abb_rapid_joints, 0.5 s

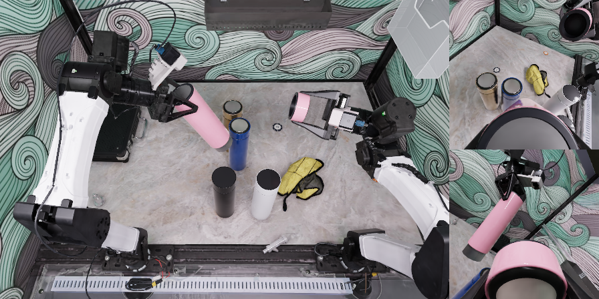R joints 7 64 42 43 -71 -26, 250 -121 383, 20 97 12, 66 -23 71, 65. L joints -7 80 100 -75 53 36, 268 141 390, 26 -83 -50, -90 -39 18, 65. Camera -176 46 858, 55 1 -83, 1 -100 -1
T_ROB_R: MoveAbsJ [7.1,64.5,42.0,42.7,-71.4,-26.0], vmax, fine, tool0;
T_ROB_R: g_MoveTo 64.5;
T_ROB_L: MoveAbsJ [-6.7,80.4,99.9,-74.6,52.6,36.1], vmax, fine, tool0;
T_ROB_L: g_MoveTo 64.9;

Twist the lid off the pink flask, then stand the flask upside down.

T_ROB_R: g_MoveTo 47.3;
T_ROB_L: MoveAbsJ [-17.6,90.9,99.0,-82.7,38.0,68.4], vmax, fine, tool0;
T_ROB_L: g_MoveTo 47.3;
